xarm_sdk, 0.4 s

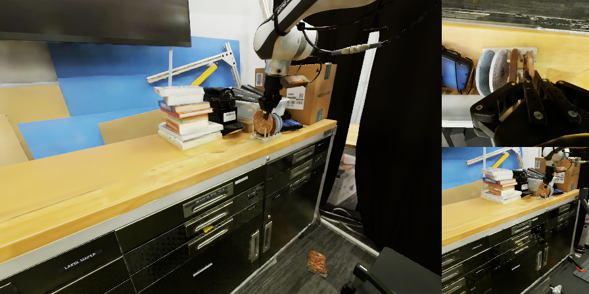R 667 -223 458, 17 1 -98, -10 99 0, 10. Camera 158 338 626, 78 -50 -38, -55 -83 -4
arm.set_servo_cartesian([666.8, -223.0, 458.1, -179.7, 10.1, -174.0])
arm.set_gripper_position(94)

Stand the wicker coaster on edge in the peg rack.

arm.set_servo_cartesian([670.3, -220.0, 442.3, -180.0, 10.2, -174.1])
arm.set_gripper_position(239)
